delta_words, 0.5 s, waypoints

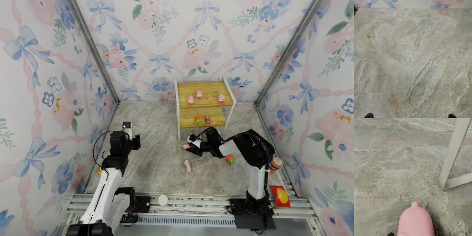R 69 854 450, -86 47 22, 25 0 97, 37. L -246 689 434, 2 50 87, 100 0 -2, 62. Camera 869, 0 78 63, 100 1 0

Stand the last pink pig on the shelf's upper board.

R left 1 up 1 away 2 tipaway 0 close 17 L down 1 tipaway 0 open 1
